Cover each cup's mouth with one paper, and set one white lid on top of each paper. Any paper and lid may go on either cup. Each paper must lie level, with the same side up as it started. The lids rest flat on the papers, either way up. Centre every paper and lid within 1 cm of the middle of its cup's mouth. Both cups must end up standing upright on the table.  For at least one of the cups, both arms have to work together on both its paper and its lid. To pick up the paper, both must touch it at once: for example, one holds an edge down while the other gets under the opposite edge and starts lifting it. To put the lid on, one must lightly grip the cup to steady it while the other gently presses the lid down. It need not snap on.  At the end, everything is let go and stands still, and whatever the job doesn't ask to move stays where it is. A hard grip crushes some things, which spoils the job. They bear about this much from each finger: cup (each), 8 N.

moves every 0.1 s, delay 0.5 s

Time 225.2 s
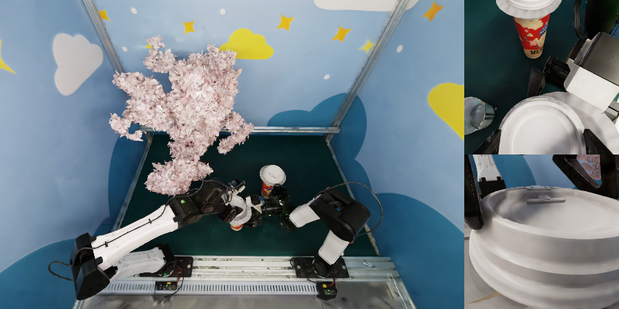C551 R509690327401511489489502599080 L509675330562569538555496417072

L507490500502501496500
L505491501501501496500
L504494501501501497500
L504495500
L503496500
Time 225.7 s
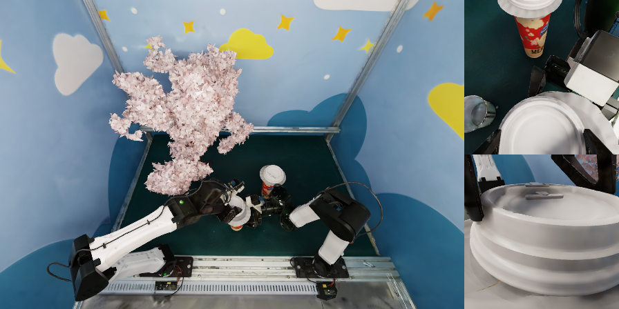C551 R509690327401511489489502599080 L509674330562568539556496417072

L501498500
hold
hold
hold
L496497494500500506500
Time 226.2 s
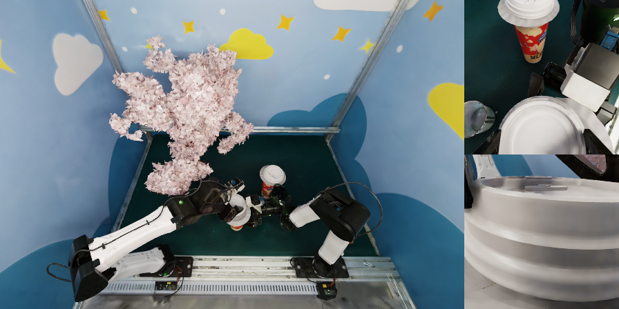C551 R509690327401511489489502599080 L510672330564566539555496417072

L493496488500500511500
L487497476499496510500
L479506469498492509500
L471514465497487508500
L467516466498484507500
L471521481497485508500
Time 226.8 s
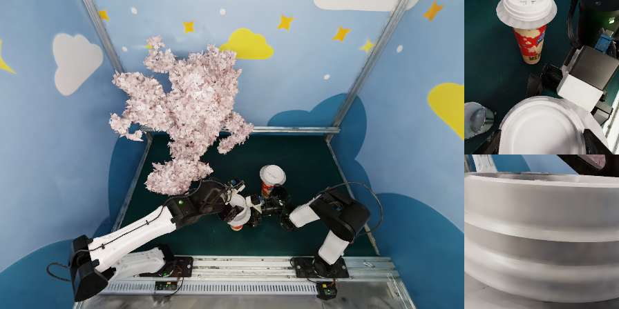C551 R509690327401511489489503599080 L511671329565566538554496416072

L471523487498484509500
L472522490498484509500
L474520485499486508500
L477518492500488508500
L478517498501488508500
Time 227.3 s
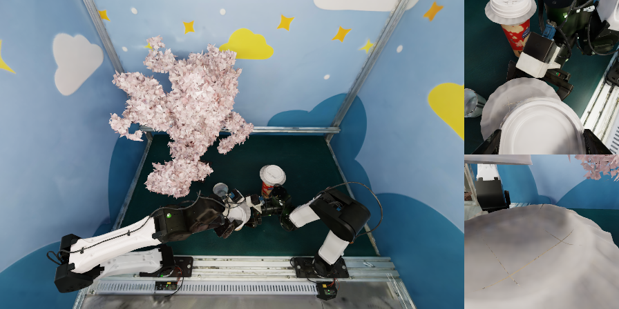C551 R509690327401511489489503599080 L508665314564566540555497416072

L479516499501489507500
L481514497501490507500
L482513497502491506500
L483512499502491506500
L484510500503492506500
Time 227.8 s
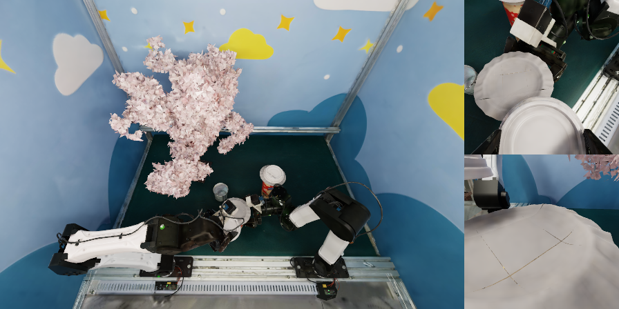C551 R509690327401511489489503599080 L503667306558568544563496422072

L484509501503492506500
L485508501503493506500
L487507503503493506500
L489506506504494506500
L490505507504495505500
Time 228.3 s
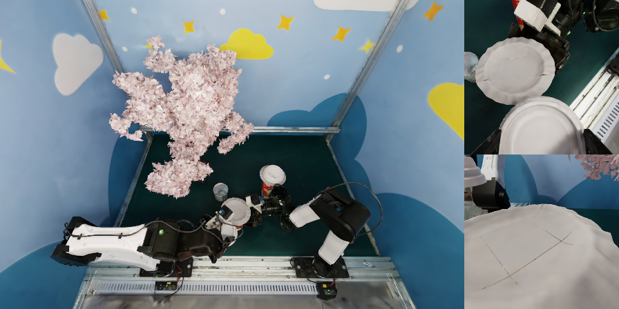C551 R509690327401511489489503599080 L500669303555570546567496426072

L491504507504496505500
L492504506504497505500
L492504506504497505500
L493504505504498504500
L495503504503499503500
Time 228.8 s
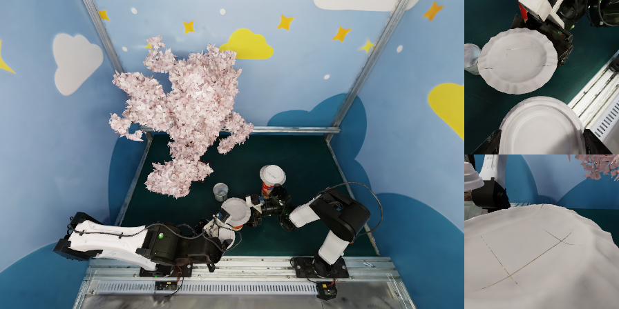C551 R509690327401511489489503599080 L498670301553571547570496429072

L497502502
L498502501
L499502500
L500502500
L500502500
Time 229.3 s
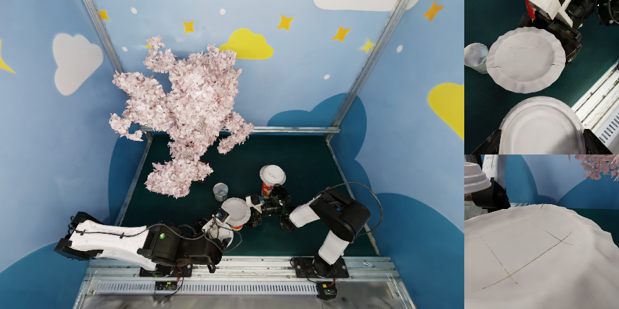C551 R509690327401511489489503599080 L496670302550571550572499430072

L500502500
L500502500
L500502499
L501502499
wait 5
L501504495
L500507491
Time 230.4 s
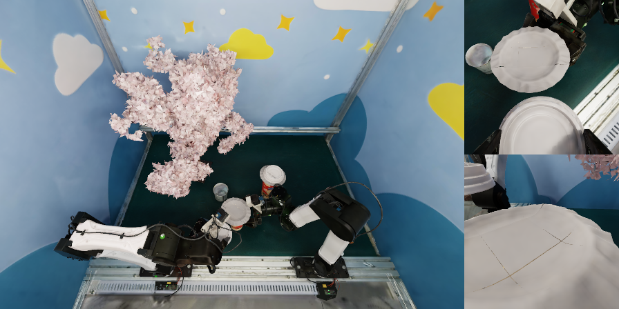C551 R509690327401511489489503599080 L496671303548571552572502431072

L500511492
L499511498
L498508502500496499500
L500506503500496498500
L501504503500497497500
L501503503500497498500
L500501503500498498500
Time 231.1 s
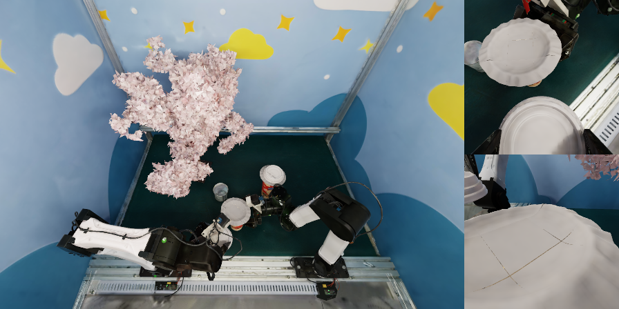C551 R509690327401511489489503599080 L496673300549571550569502428072

L501498503500498497500
L500499503500498498500
L499498503
L499498503
L499498503
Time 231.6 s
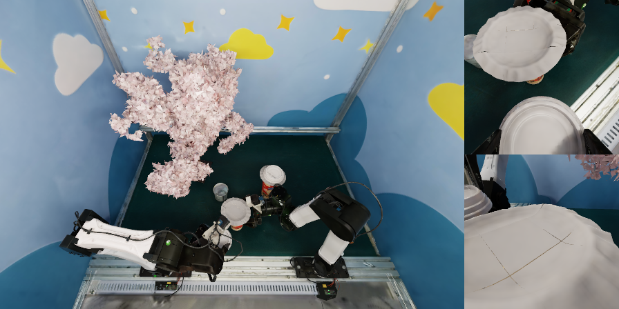C551 R509690327401511489489503599080 L496677300547572550571503429072

L500498505
L501498506
L502498505
L502499503
L502500501
hold
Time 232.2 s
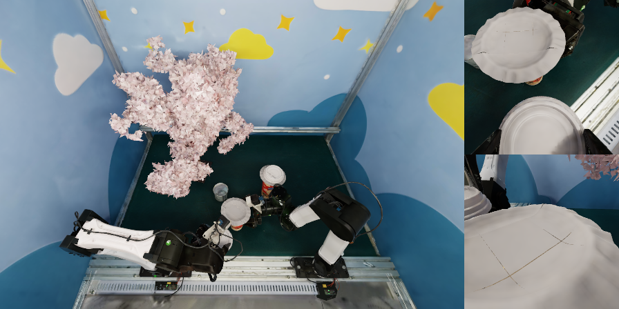C551 R509690327401511489489503599080 L496678300548572550571502430072

hold
hold
hold
L501500501
L502500503
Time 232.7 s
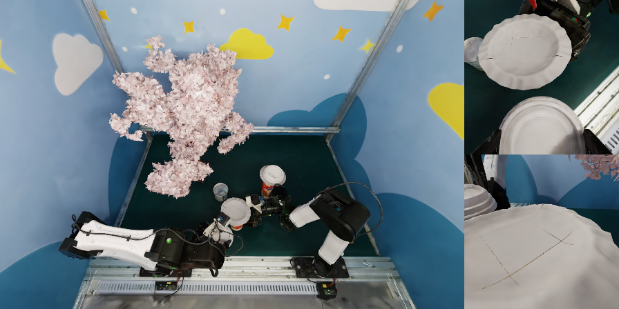C551 R509690327401511489489503599080 L497677302548571552573502431072

L503499504
L503499503
L504499503
L504499503
L504500503
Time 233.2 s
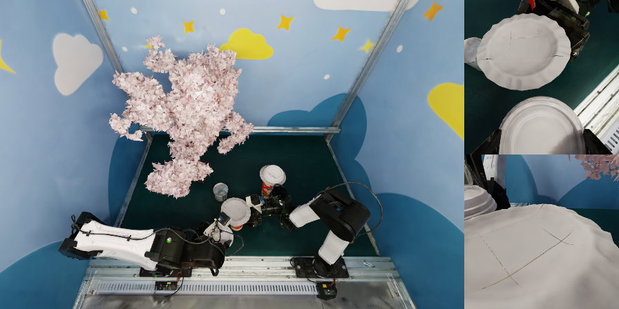C551 R509690327401511489489503599080 L497677302548571552572502431072

L504500502
L504500502
L504500502
L503501501
L503501500
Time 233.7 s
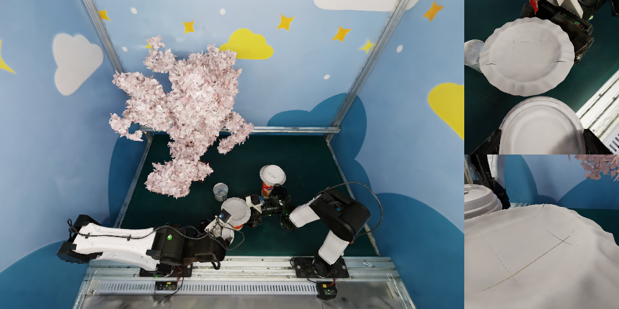C551 R509690327401511489489503599080 L497677304547571552573502431072

L503501499
L502501499
L502501500
hold
hold
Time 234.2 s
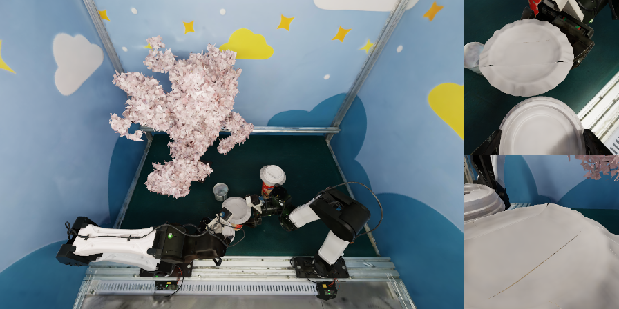C551 R509690327401511489489503599080 L498677305548571551572501431072

hold
hold
hold
hold
L501500501
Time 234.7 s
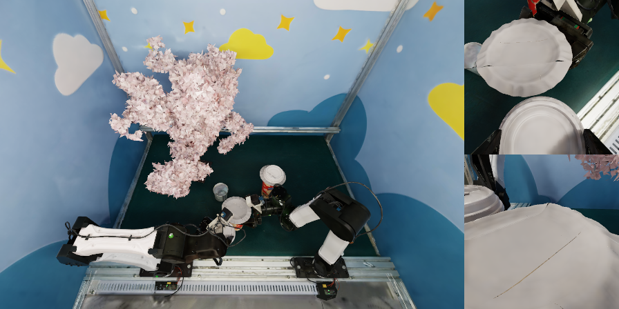C551 R509690327401511489489503599080 L499677305548571551572501430072

L501500502
L502500503
L502500502
L502500502
hold
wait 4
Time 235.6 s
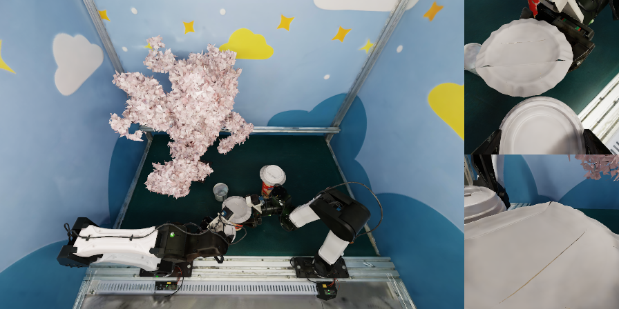C551 R509690327401511489489503599080 L499677306548571551572501431072

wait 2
L498500497
L497500495
L496494494
L494488495
L494480499
L497470501501498498500
L498475502501498498500
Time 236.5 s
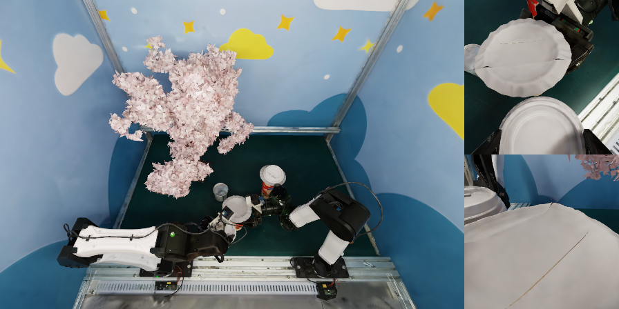C551 R509690327401511489489503599080 L500677306548571551572501430072

L497484502
L495493503
L496494502
L498493502
L498493501
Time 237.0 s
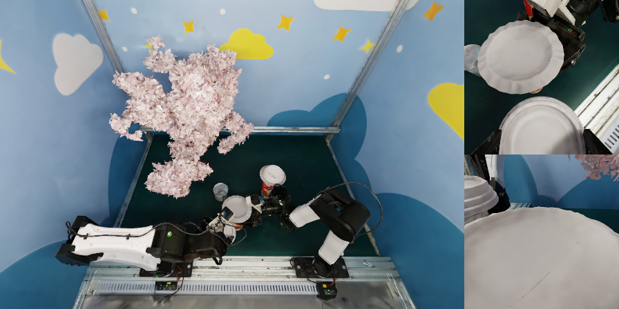C551 R509690327401511489489503599080 L499673304549572549571501429072

L499493502
L499495502
L500497501
hold
hold
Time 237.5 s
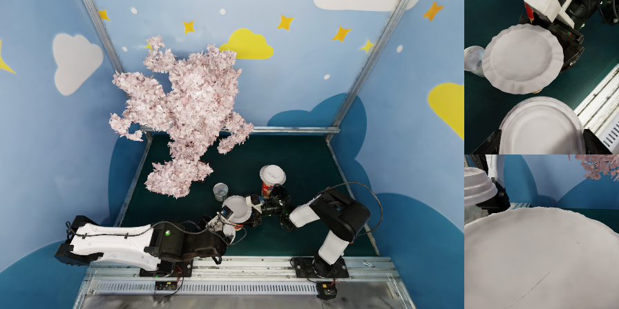C551 R509690327401511489489503599080 L499672304548572549571501429072

hold
hold
hold
L506500511500503500500
L512499523500506500500
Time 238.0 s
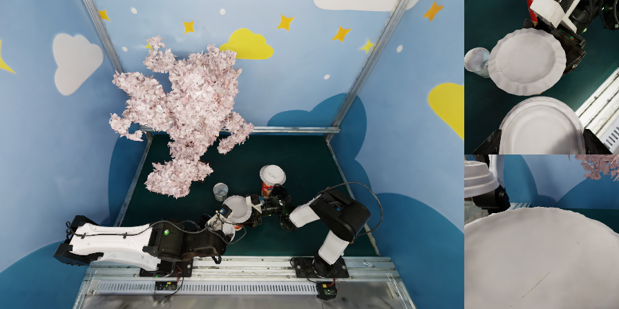C551 R509690327401511489489503599080 L498670305548571551572501431072

L519499533500510500500
L525500532500516500500
L526501519500518499500
L527500514500519498500
L526498511500518497500
L523499513500515497500
L519496510501513496500
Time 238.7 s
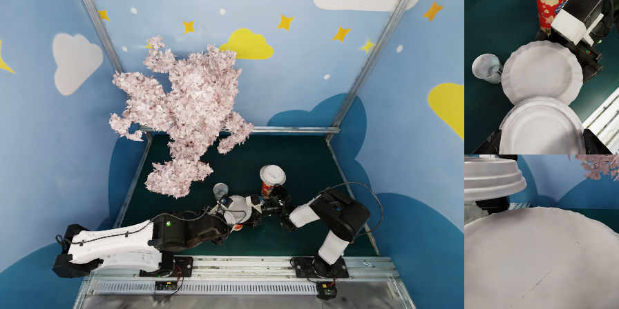C551 R509690327401511489489503599080 L499670315546572552574502432072

L519494507501512495500
L517493507501511495500
L516494507501509495500
L514495507501508496500
L513494506501508496500
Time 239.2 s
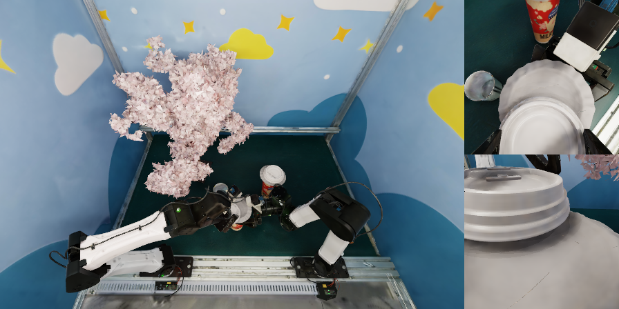C551 R509690327401511489489503599080 L504672323550574545565503424072

L513494506501507496500
L513495506501507495500
L511495504501506495500
L509495502501505496500
L508496500501504496500
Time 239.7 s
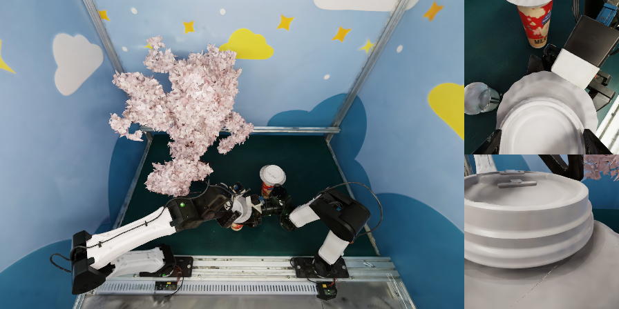C551 R509690327401511489489503599080 L507673326553574541559502420072

L508496500501504496500
L508496500501504496500
L507497500500504497500
L505498500500503498500
L503499500
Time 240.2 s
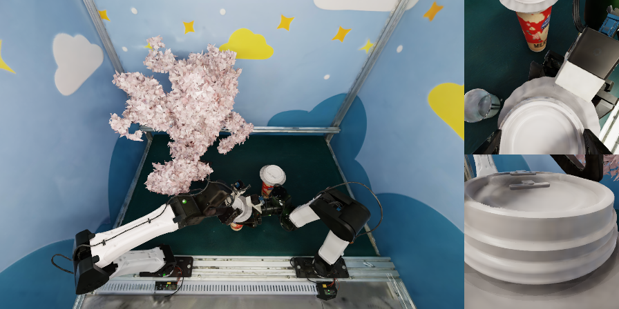C551 R509690327401511489489503599080 L509673328555573540558502418072

L502499500
hold
hold
hold
hold
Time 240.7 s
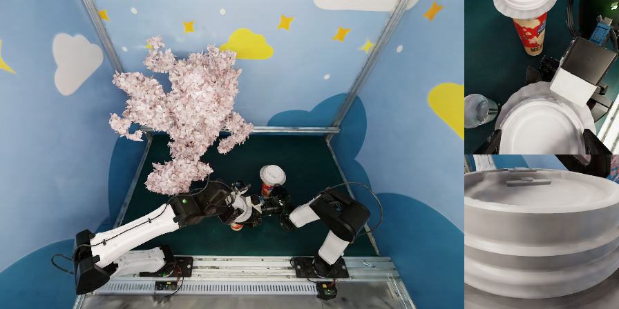C551 R509690327401511489489503599080 L510672328557572539556501417072

L499500500501500499500
L499499499502500498500
L499499499502500497500
L498500498503500497500
L498502498503500497500
L499503498503500497500
L501502499
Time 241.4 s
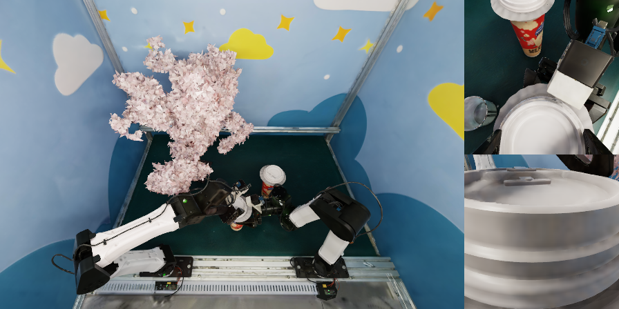C551 R509690327401511489489503599080 L511672328559571539554501416072

L502502499
L503502500
L503503499
L503505499
L503506499
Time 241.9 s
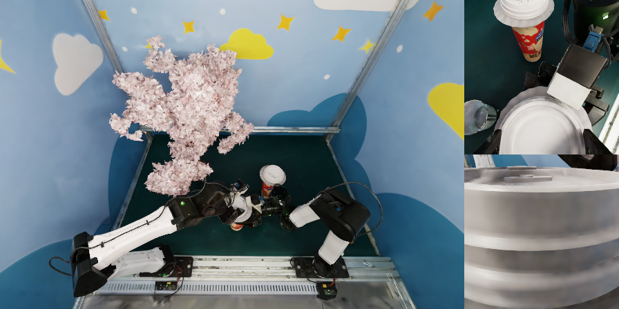C551 R509690327401511489489503599080 L511671328562568540554501416072

L502506499
L501505499
L500506499
L500508498
L500510499
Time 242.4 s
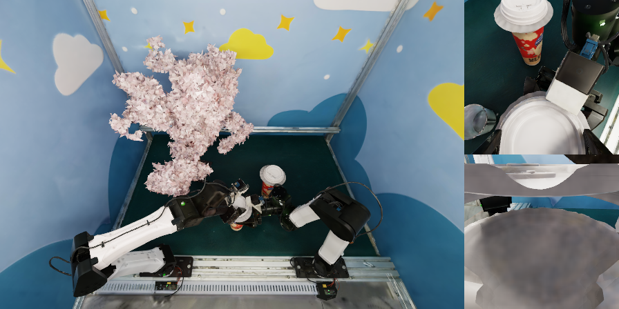C551 R509690327401511489489503599080 L512670329563566541554501416072

L499511499
L499510499
L499509499
L499508499
L499507499
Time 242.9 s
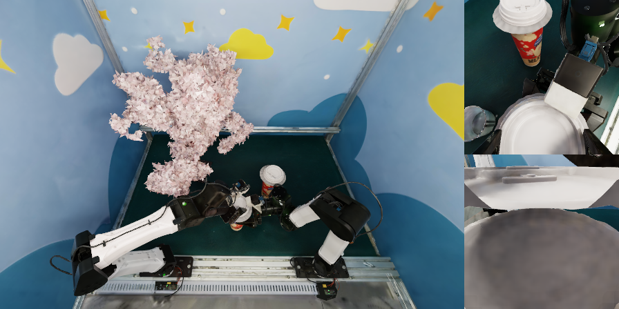C551 R509690327401511489489503599080 L513671329563566541554501416072

L499506499
L499506499
L499506499
L499505499
L499503499
